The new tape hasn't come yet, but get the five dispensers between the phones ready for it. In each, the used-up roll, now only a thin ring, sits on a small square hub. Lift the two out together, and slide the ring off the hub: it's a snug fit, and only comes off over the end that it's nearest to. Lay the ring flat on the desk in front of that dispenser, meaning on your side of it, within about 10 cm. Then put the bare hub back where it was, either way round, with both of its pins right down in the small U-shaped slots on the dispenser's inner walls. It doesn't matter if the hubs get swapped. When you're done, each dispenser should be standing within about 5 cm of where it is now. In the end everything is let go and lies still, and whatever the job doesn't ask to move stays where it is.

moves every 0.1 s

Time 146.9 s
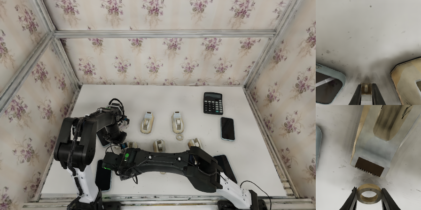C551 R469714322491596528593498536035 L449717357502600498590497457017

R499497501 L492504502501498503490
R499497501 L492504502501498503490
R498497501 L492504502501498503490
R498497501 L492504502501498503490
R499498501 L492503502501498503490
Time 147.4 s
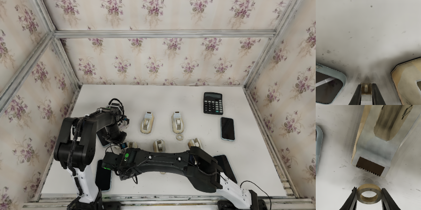C551 R469713322491596528593498536035 L449717357502600498590497457017

R499498501 L492504501501498503490
R500499501 L493504501501499503490
L493504501501499503490
R500502501 L493503501501499503521
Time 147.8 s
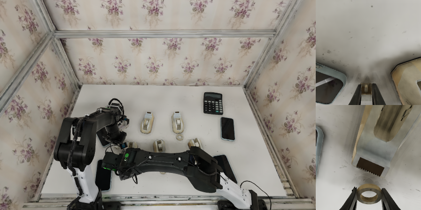C551 R469713322491595528593498536035 L448717357502600498590497457019

R500504500 L493504501501498503521
R500510501500500501509 L494502499500499503516
R500516500 L499498497
R502521500 L499496494
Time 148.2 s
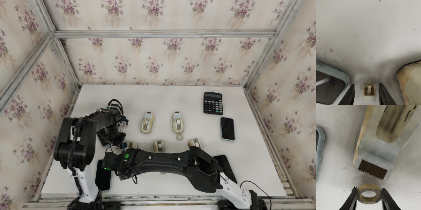C551 R468714322489595529593499536036 L447718357500600498591499458037

R503522499 L500494490
R502519499 L500493491501501500500
R502515500 L502491492
R503514499499500498514 L503491494
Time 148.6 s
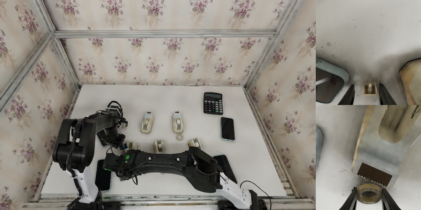C551 R468716322488595529593500536038 L446718355498600499591501458037

R505513499499500497514 L504491497
R505513499499500497508 L504490498
R505512499 L504491498
R504510499 L504491498
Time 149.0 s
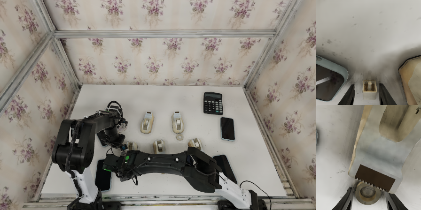C551 R468718322489595529593500536049 L446718355498600499591501458037

R503507499 L504493499
R502505499 L504496499
R502505499 L503499499
R502505499 L502500500
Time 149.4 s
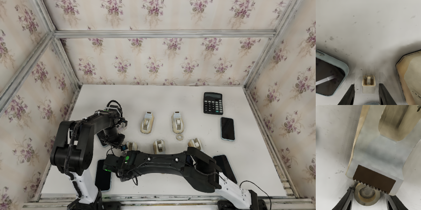C551 R468718322490595529593499536049 L446716354499600500591501458037

R503505499
R503505499
R503505499
R503504499
R503504499
R503505499
R503505499
R503504499
R503504499
R503504499
